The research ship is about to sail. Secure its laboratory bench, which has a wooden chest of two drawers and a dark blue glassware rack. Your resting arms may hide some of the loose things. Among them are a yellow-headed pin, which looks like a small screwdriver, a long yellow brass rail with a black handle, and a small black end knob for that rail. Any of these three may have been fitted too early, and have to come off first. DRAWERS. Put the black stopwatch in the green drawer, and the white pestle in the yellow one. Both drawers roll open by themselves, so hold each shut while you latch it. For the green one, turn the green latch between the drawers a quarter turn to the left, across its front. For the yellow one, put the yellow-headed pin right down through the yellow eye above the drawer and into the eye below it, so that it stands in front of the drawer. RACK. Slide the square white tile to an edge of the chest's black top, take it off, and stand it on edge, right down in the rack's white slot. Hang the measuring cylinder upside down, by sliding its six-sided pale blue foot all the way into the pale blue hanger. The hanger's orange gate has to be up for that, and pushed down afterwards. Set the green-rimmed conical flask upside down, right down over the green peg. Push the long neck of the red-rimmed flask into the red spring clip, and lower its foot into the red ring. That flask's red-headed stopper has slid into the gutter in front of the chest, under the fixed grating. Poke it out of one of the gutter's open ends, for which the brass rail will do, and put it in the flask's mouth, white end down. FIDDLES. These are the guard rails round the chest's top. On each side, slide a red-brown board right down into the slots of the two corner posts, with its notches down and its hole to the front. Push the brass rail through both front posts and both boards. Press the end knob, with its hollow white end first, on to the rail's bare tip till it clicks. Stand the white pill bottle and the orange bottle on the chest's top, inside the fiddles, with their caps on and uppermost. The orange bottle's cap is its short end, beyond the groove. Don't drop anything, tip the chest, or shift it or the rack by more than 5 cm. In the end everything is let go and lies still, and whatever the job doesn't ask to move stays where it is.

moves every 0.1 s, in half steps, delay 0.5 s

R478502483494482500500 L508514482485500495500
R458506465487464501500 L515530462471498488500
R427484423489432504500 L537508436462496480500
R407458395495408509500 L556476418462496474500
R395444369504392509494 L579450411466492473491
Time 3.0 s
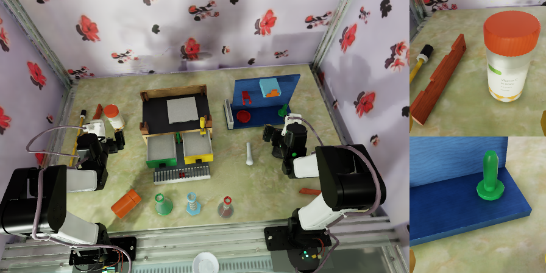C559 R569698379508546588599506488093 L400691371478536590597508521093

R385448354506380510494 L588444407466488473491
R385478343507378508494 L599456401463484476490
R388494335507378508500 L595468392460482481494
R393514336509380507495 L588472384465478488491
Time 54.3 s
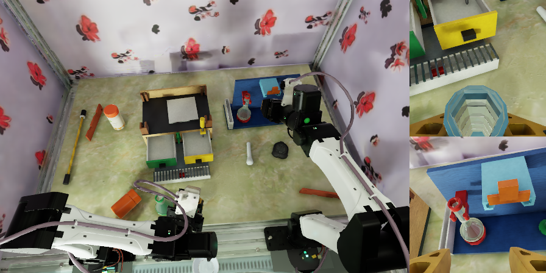C559 R549657376475554580596526513043 L486683309519550585597502478024

R401486406402482584500 L555394526587580513490
R404482413405482582500 L561388519596590514490
R409492426419484566500 L561398513600596514490
R415512437429486554500 L560404504602602514490
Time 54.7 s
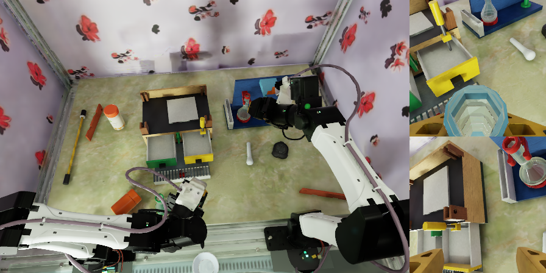C559 R532657363441565548573568499053 L490670315538533587588518455024

R436522456450490532500 L556428502601602516490
R456520474468496517500 L554454496599602521490
R476508488481498507500 L548470501592596522490
R489506489486498503500 L542466509586592518490
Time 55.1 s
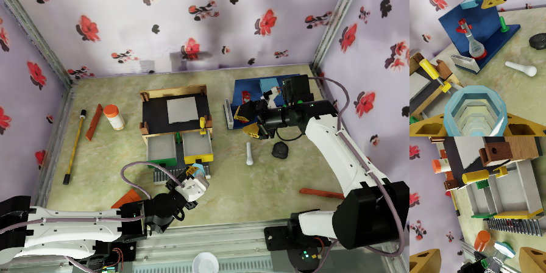C559 R520656354418553521548585476055 L493666323559517579568543440024

R496506489486498501500 L537444518571568505490
R497508488486498501500 L528438521556544495490
R497510488486498501500 L521448498540530493490
R497508488486498501500 L517460489529522493490
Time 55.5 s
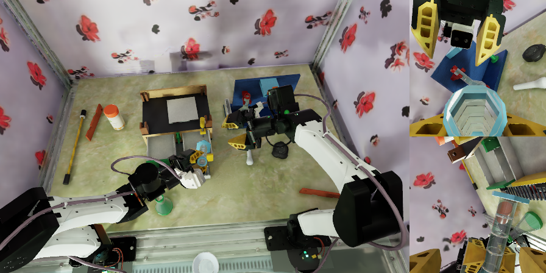C559 R511660348410542507536585461055 L496666333583507555534572439024

R497510486486498501500 L512464487523516493490
R497508488487498501500 L512466491520510492490
R497508488489498500500 L511466496518508491490
R500506489491498499500 L509466496518508491490
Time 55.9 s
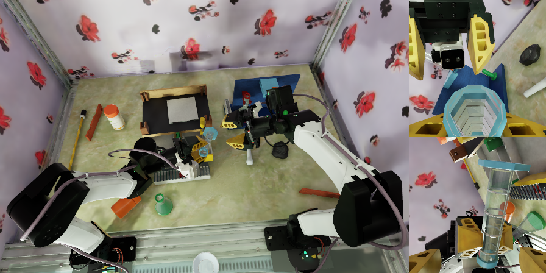C559 R510659348409542508536585461055 L499665341595504532513586451024

R501506491493498498500 L509470496516506492490
R502504495 L506478498512504493490
L504486499507502495490
L502494499
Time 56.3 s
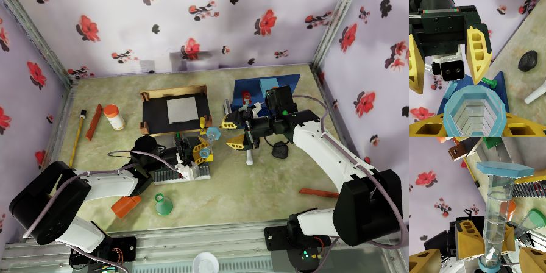C559 R510660348409541506535584459055 L500664340596503528511588453024

R501496502
R499496503
R500494504
R500494504
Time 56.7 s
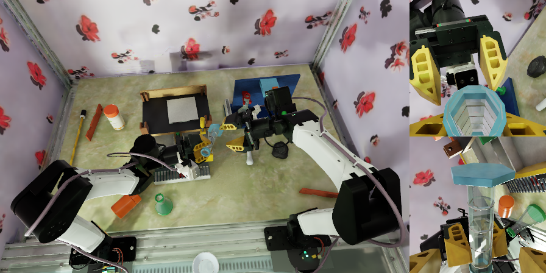C559 R510661346409542503536582455055 L501661339597498525513590459024

R500494504
R500496504
R500494504
R500496504
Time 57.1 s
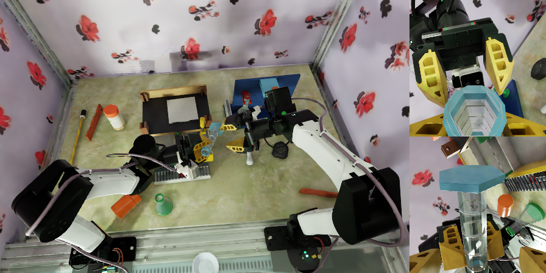C559 R510661346409542503536581455055 L501660339597497525513591460024

R500494504
R499496503
R501496502
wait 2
R505514490492498484500
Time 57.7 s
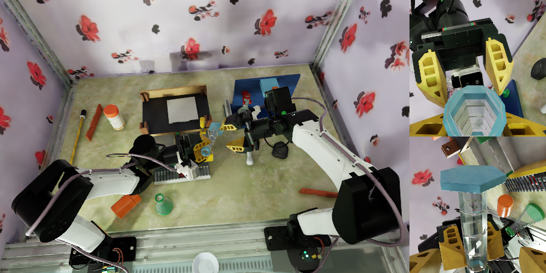C559 R510661346409542503536582455055 L501660339597497525513591460024

R509528479483496468500
R505528479474488446500
R502532478472482427500
R490528491477482430500
R488528496481484436500
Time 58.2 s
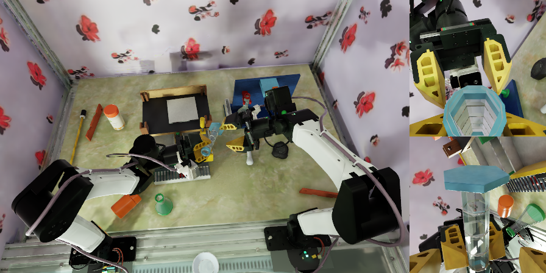C559 R509661346409542503536582456055 L501660339597497525513591460024

R488536496487492456500
R487538499494498472500
R494544490495502481500
R493542492495504487500
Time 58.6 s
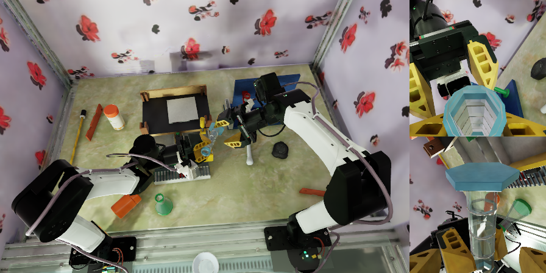C559 R506659347419558493554571455055 L501660339597497525513591460024

R496544491492504486500
R502546493492506486500
R507540495495506487500
R507538497495506487500
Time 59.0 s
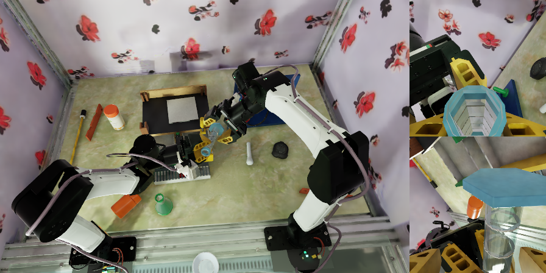C559 R500660348429569486568560458055 L501660339597497525513591460024

R508534499496506489500
R509530501496506489500
R509530501496506489500
R510530498496506489500
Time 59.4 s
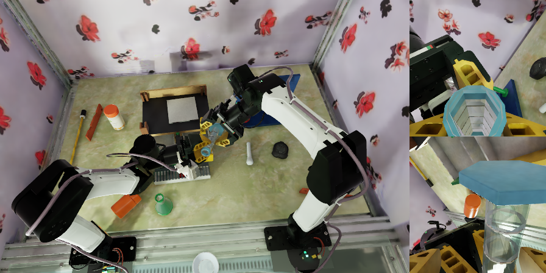C559 R498662347430570484569559458055 L501660339597497525513591460024

R508526499496504491500
R504518500498504494500
R501508502
hold
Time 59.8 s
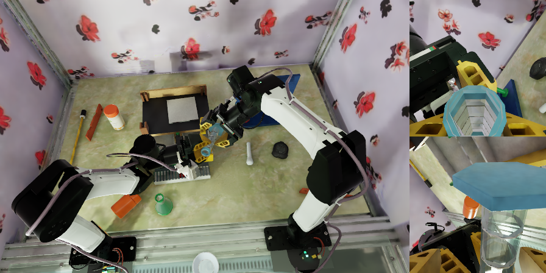C559 R498663347431571484569558458055 L501660339597497525513591460024

hold
hold
hold
R501498497500498500460
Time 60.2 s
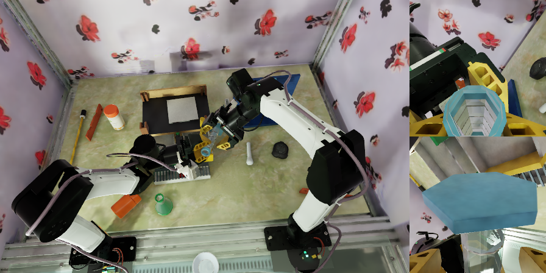C559 R499666346433573484571555455055 L501660339597497525513591460024

R501500497500498500460
R501498497500498500464
R499498498500498500476
R499498498498500501476
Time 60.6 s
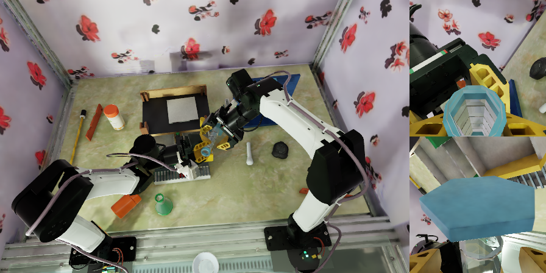C559 R499666347434573485571555455055 L501660339597497525513591460024

R499498498498500501476
hold
hold
hold
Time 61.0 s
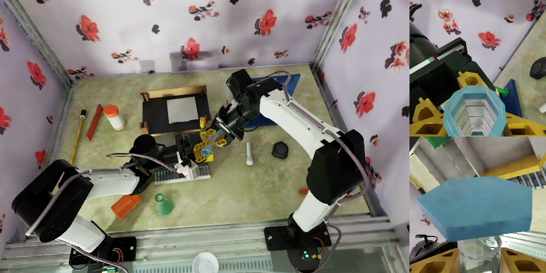C559 R499666347434573485571554455025 L501660339597497525513591460024

hold
L500500500500500500518
L500500500500500500518
L500500500500500500516
hold
R500496500
R500496500
R500496500
R500496500
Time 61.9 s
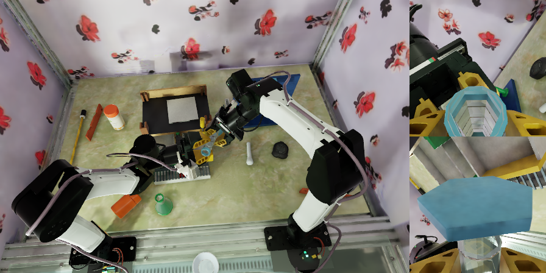C559 R499667347434573485571554455025 L501660339597497525513591460040

R500496500
R500496500
R500496500
R500496500
R500496500
R499496498
R499496498
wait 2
R497496503504498500490 L493500494
R497496508507498502490 L485500489500504500500
R503494525524496508490 L465506482498506501500
R512494541542494514490 L445510474496506501500
R538496558576490519490 L427522462483506507500
R565494573602490524490 L423526451471506509500
R586486582624492520490 L419534435448506516500
R590478593637494515490 L418550423427504522500
R590478593641496505490 L419554409415504525505
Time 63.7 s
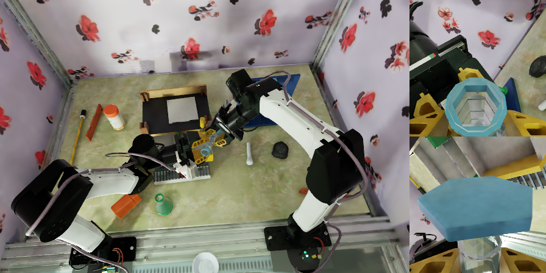C559 R499667348433573486571557458025 L497662340596499526512590458040

R596476596644500495490 L421564402409504525505
R597470595646504484490 L421574398406506524500
R600460592648510476490 L423572397406506522500
R601452587647514468490 L427560396413508519500
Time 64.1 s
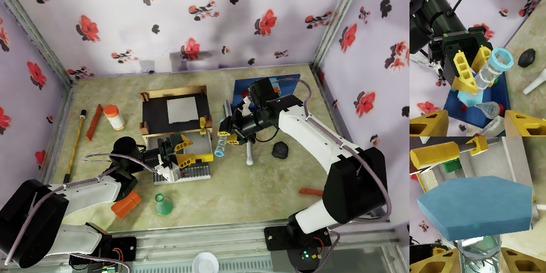C559 R511670353426567509565574481025 L486661336596504528511586450040

R603444582646520462490 L432544393424510515500
R601440576640524456490 L435542390430510514506
R600438568634528454490 L438544387434512513505
R597454561615532453490 L440546397433508509500
